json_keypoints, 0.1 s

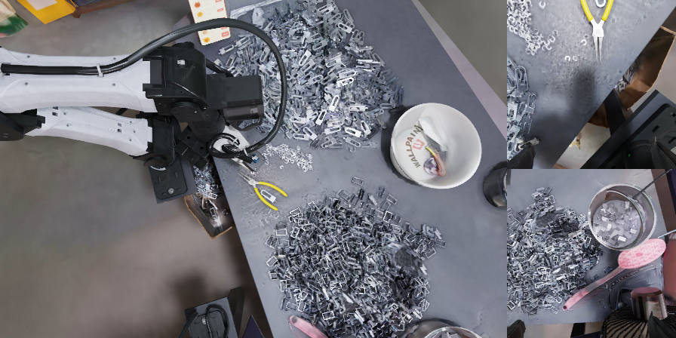R 279 -277 306, 44 1 -90, -1 -100 -1, 92. L 135 189 124, 5 -8 -100, -82 -58 0, 91. Camera 148 -6 750, 6 19 -98, 96 -30 0
{"right": {"points": [225.7, -277.5, 414.0, 279.6, -220.6, 307.2, 278.2, -332.4, 305.6]}, "left": {"points": [128.0, 198.3, 242.9, 89.1, 156.7, 123.6, 180.0, 220.6, 123.4]}}

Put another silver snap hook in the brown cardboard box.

{"right": {"points": [225.7, -277.5, 414.1, 279.7, -220.6, 307.5, 278.3, -332.4, 305.8]}, "left": {"points": [154.3, 242.8, 267.2, 118.0, 197.8, 148.3, 214.2, 254.0, 149.8]}}
